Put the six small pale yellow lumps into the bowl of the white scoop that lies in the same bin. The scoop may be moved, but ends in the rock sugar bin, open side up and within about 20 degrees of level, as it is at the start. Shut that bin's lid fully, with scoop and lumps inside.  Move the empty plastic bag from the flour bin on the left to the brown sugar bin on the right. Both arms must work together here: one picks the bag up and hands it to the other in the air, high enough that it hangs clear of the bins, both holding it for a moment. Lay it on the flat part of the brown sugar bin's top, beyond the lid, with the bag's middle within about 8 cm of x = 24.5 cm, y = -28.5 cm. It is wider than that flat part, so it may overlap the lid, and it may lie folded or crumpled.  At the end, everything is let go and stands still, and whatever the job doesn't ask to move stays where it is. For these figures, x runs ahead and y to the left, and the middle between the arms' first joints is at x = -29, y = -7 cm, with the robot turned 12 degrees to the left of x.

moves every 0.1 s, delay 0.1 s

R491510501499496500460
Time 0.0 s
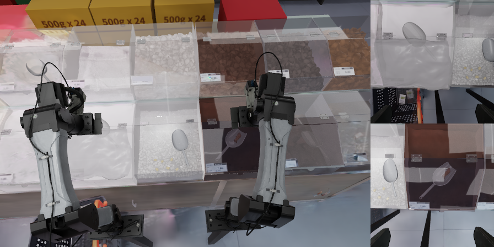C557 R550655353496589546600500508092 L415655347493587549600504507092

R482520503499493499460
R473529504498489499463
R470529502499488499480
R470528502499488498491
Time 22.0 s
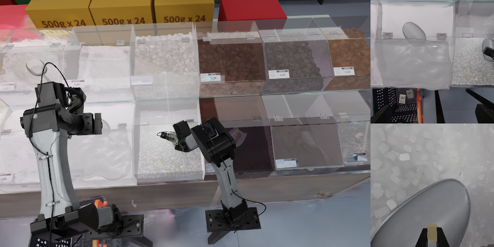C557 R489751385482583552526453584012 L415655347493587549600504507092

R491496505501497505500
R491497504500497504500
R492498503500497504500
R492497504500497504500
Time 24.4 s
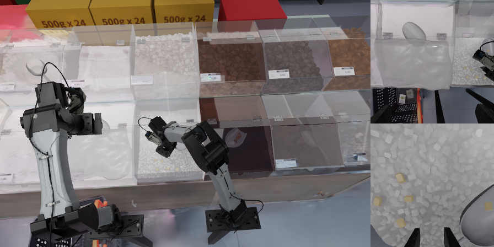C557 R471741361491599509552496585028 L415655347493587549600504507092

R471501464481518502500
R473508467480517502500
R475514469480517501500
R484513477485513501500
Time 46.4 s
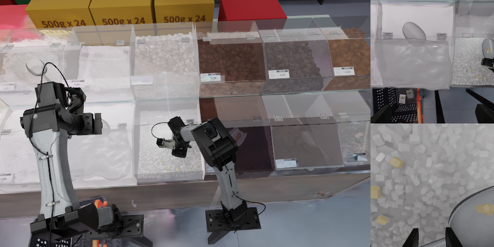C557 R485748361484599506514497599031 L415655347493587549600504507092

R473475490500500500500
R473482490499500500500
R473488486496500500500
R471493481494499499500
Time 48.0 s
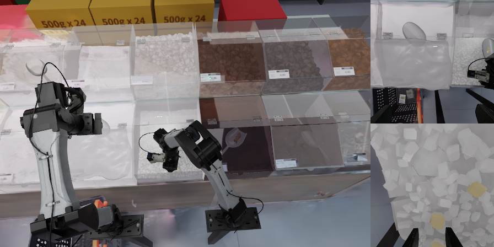C557 R477757346494599485510516598031 L415655347493587549600504507092

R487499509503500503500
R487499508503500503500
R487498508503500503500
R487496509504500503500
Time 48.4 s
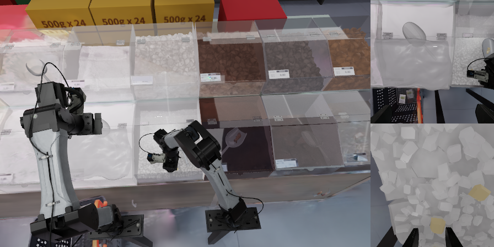C557 R477758346494599484510516598031 L415655347493587549600504507092

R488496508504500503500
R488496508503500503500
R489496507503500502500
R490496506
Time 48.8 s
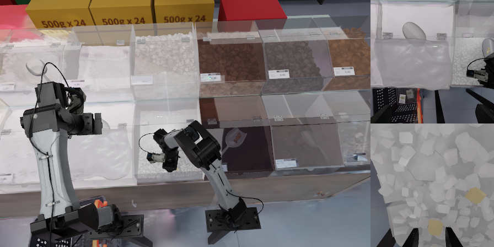C557 R476757347492599486510515598031 L415655347493587549600504507092

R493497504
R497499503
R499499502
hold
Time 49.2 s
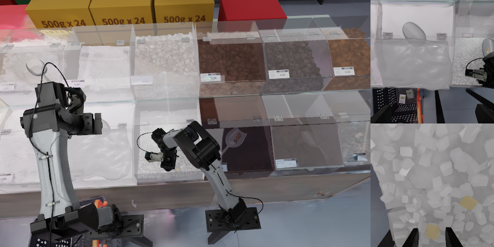C557 R474757347491599487510514599031 L415655347493587549600504507092

hold
hold
R500501501500500500476
R500502501500500500476
R500502500500500500491
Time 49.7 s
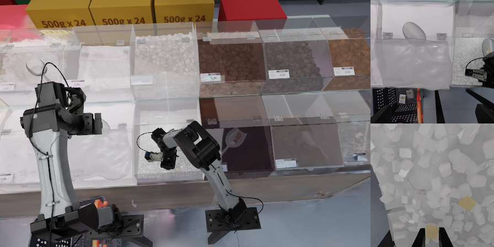C557 R474757348491599487510513599013 L415655347493587549600504507092

R501502500500500500495
R501502499500500500495
R501502499500500499495
R502502499
R502502499
R502502499
R501502499
R501502499
R502501499
R502501499
R501501499
R501501499
R501501499
hold
R501487500502499499490
R501473500504498499490
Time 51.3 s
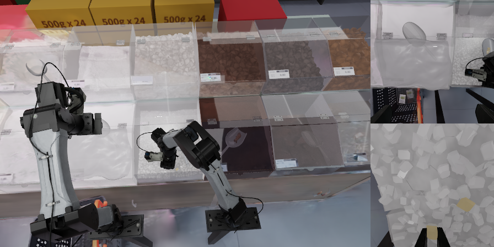C557 R473757348491599488510513599013 L415655347493587549600504507092

R505458509510497498490
R507444521516496499490
R512450535519496499490
R520466540519495498490
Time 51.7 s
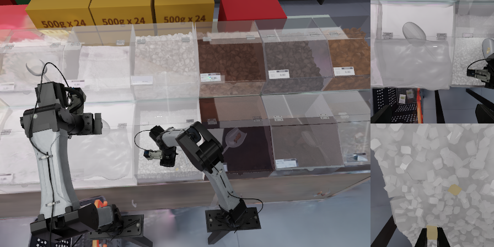C557 R474748351495600497508504600013 L415655347493587549600504507092

R524481536515495496490
R527485540516495496490
R527485541516494496490
R526486539516494497490
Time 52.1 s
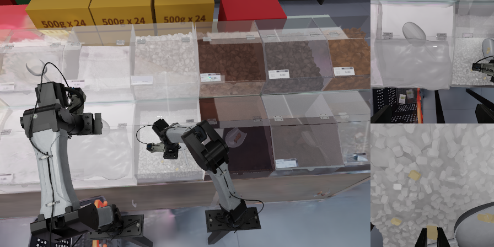C557 R480745364497599514503486599013 L415655347493587549600504507092

R527486538515494496490
R528487537515495495490
R526487534514495495490
R522489523509496496490
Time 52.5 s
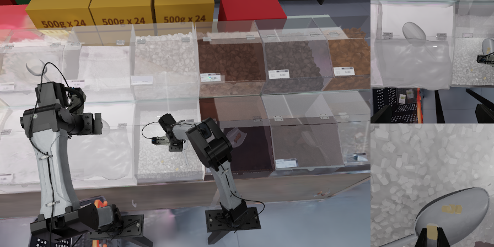C557 R485744377498595530499470595013 L415655347493587549600504507092

R518498514506496496490
R514504511505497497490
R514509508504498498490
R516512505502499497490
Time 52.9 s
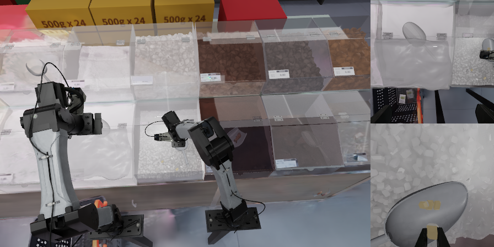C557 R487744383498592538495462592012 L415655347493587549600504507092

R516512502500499497490
R513506501
R511505500
R509506499
